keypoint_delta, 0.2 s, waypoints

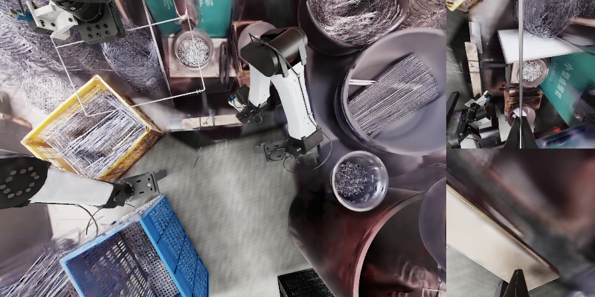R 173 814 195, -4 100 5, 68 -1 73, 0. L -205 354 275, 4 96 28, -23 -26 94, 4. Camera 974, 8 100 2, 100 -8 0

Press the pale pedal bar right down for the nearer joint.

R504504493506501493505501493 L495500498493500495492498504
